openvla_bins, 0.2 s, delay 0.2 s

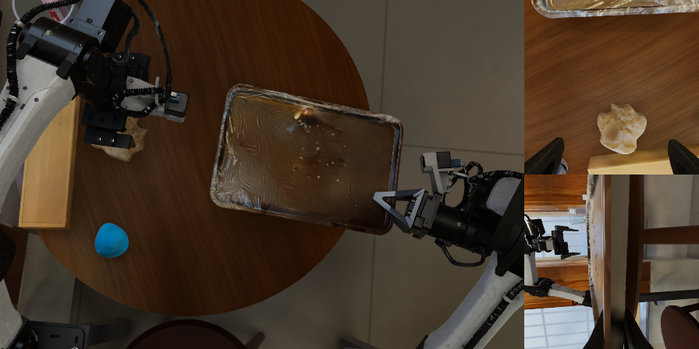R 197 40 1093, -92 -35 15, 7 23 97, 14. L -192 -93 996, 23 24 94, -19 96 -20, 93. Camera 1091, 0 -19 -98

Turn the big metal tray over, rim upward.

125 136 125 124 136 129 0 128 128 128 128 128 128 255
